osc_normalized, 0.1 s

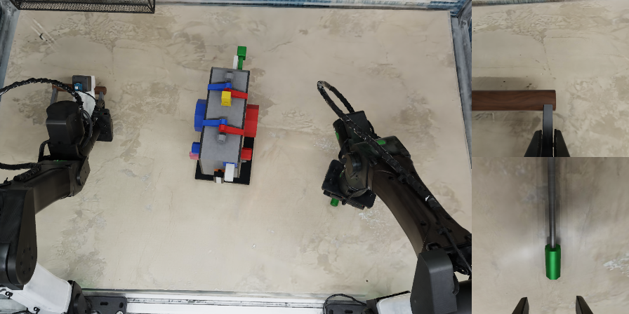R 255 -234 64, -3 2 -100, -36 -93 -1, 39. L 442 302 61, 83 -3 -56, -5 -100 -2, 8. Camera 33 -11 1002, 30 0 -95, 3 -100 1

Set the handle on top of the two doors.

[0.054, 0.037, 0.106, 0.038, -0.107, 0.015, 0.16, 0.023, -0.047, 0.096, 0.014, 0.014, -0.103, 1.00]
